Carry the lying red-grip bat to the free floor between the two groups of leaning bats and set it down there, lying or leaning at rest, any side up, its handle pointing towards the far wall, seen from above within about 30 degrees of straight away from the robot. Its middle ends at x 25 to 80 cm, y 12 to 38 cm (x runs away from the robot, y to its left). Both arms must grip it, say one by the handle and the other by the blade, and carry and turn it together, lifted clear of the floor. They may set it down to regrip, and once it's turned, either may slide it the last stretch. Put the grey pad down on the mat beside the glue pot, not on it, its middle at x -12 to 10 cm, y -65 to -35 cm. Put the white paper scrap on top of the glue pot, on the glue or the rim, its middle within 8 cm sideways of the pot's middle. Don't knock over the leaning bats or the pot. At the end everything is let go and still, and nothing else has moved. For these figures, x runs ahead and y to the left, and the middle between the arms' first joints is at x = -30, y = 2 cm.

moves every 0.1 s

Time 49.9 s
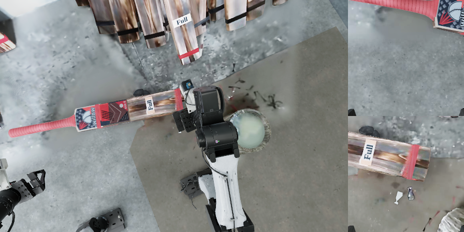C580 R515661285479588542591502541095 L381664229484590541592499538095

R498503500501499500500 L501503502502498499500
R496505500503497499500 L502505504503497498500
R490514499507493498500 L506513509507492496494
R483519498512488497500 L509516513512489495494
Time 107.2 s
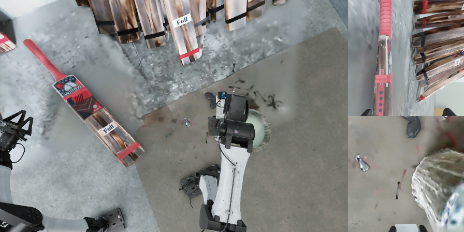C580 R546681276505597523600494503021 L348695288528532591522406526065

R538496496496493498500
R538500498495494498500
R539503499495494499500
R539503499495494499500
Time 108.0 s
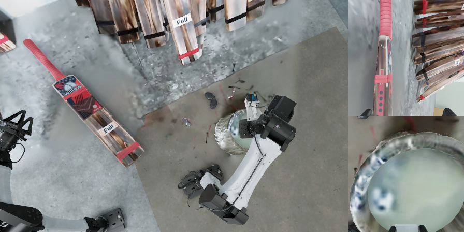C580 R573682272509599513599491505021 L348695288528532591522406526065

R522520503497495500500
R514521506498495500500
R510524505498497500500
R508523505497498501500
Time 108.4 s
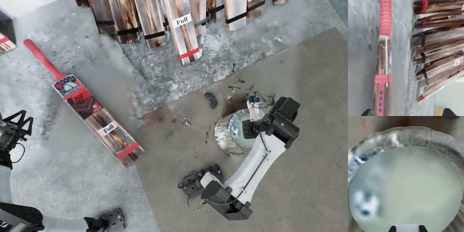C580 R576686272508599511599491508021 L348695288528532591522406526065

R507522505
R506519505
R505519503498499501500
R505517503
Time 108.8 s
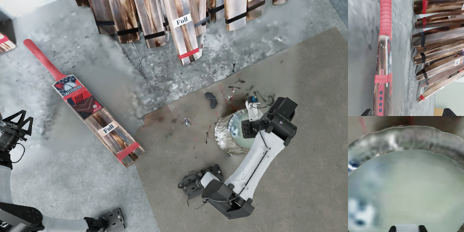C580 R577690272507599509599492509021 L348695288528532591522406526065

R505517503
R504518503
R504517502
R504513503
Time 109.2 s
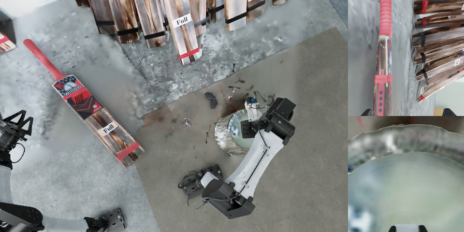C580 R577693272507599509599493510021 L348695288528532591522406526065

R504510503
R503509502
R503509502
R503509501
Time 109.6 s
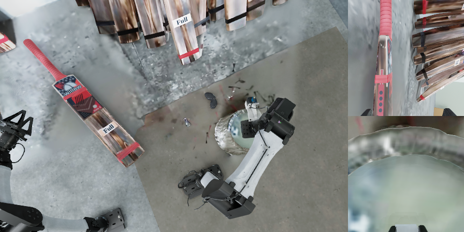C580 R577694273507599509599492510021 L348695288528532591522406526065

R502508501
R502505501
R501502501
hold
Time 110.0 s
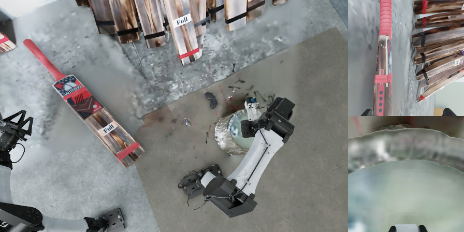C580 R578695273506599508599493510021 L348695288528532591522406526065

hold
hold
hold
R500500500499500501521
R500500500499500501521
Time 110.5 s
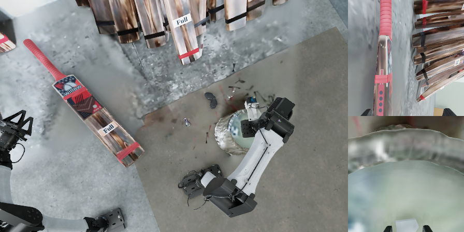C580 R578696273506600508599493510035 L348695288528532591522406526065

R500499500499500500513
R500497501
R500496501
R500497501
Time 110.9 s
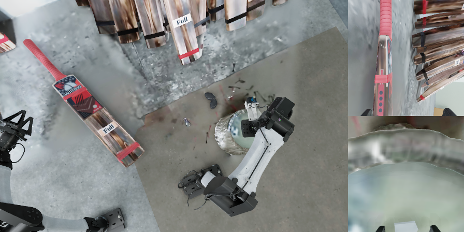C580 R578696273506600507599493510041 L348695288528532591522406526065

R500491501502500499500
R500486500504500498500
R500473500507500495509
R498463499510500493509
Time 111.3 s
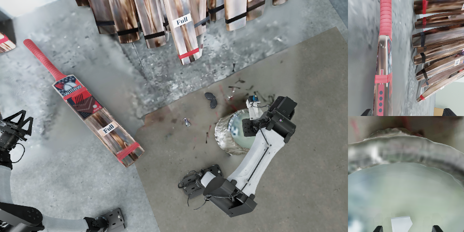C580 R579693274508599509599491510045 L348695288528532591522406526065

R498454498512500491511
R497450498513500491507
R497459497510500493507
R497468497508500495500
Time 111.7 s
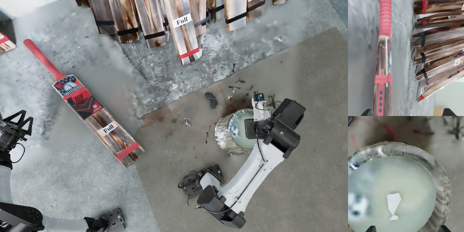C580 R579677274519595523597479508058 L348695288528532591522406526065

R497483497504500497500
R497492497
R497496498
R498497498
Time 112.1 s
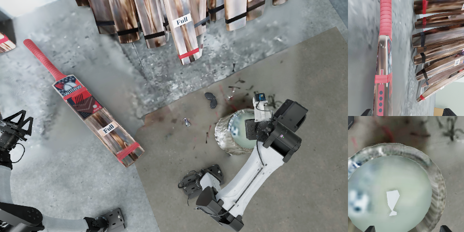C580 R579675273520595525597478507059 L348695288528532591522406526065

R498497499
R498497499
R499498499
hold
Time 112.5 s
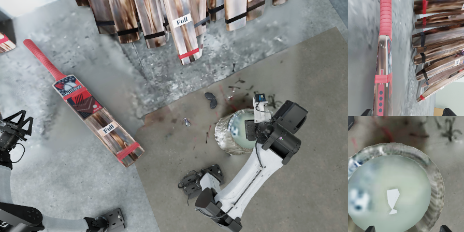C580 R578674273521594526597477507059 L348695288528532591522406526065

hold
hold
hold
hold
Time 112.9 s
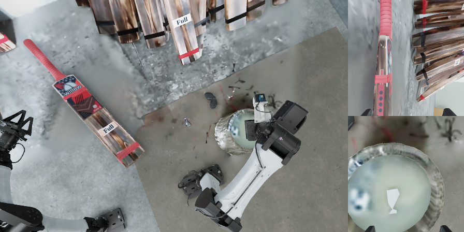C580 R578674273521594526597476507059 L348695288528532591522406526065

hold
hold
hold
hold
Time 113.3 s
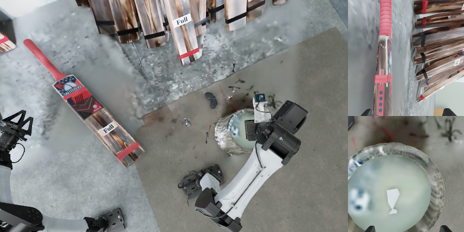C580 R578674273521594526597477507059 L348695288528532591522406526065

hold
hold
hold
hold
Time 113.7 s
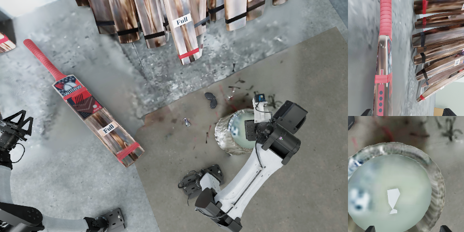C580 R578674273521594526597477507059 L348695288528532591522406526065

done
